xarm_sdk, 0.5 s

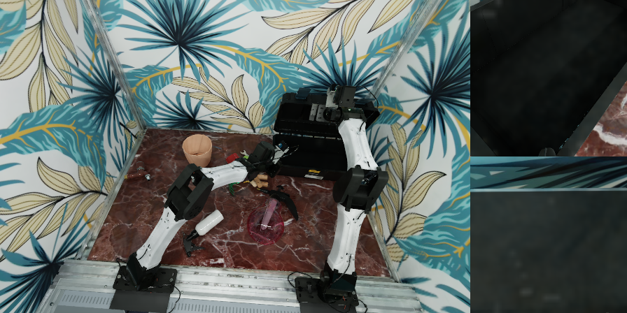R 633 -343 262, 81 -5 -58, -6 -100 0, 95. L 462 -169 105, 53 -68 -51, -79 -62 1, 0. Camera -101 20 817, 64 1 -77, 6 -100 3
right.set_servo_cartesian([633.4, -342.7, 261.8, -179.9, -54.2, -3.7])
right.set_gripper_position(845)
left.set_servo_cartesian([461.8, -168.5, 105.0, 179.2, -59.6, -51.3])
left.set_gripper_position(0)

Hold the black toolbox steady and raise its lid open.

right.set_servo_cartesian([632.1, -345.3, 269.5, -179.8, -55.4, -4.2])
right.set_gripper_position(847)
left.set_servo_cartesian([456.0, -164.6, 95.5, 180.2, -56.7, -52.1])
